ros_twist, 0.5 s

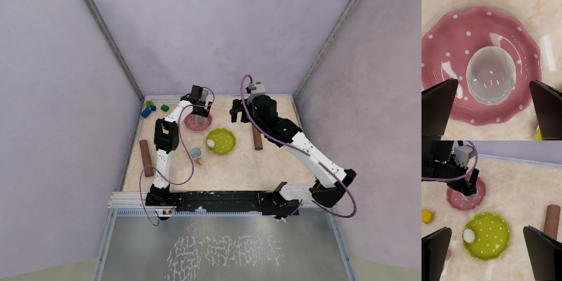R 318 -87 382, 89 32 -32, 30 -95 -12, 86. L 532 122 86, 52 -19 -83, -33 -94 1, 86. Camera -167 25 965, 49 3 -87, 1 -100 -3

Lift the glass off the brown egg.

right_twist: {linear: {x: 0.000, y: 0.000, z: 0.000}, angular: {x: 0.00, y: 0.00, z: 0.00}}
right_gripper: {position: 0.086}
left_twist: {linear: {x: -0.001, y: 0.000, z: -0.022}, angular: {x: 0.00, y: 0.00, z: 0.00}}
left_gripper: {position: 0.086}
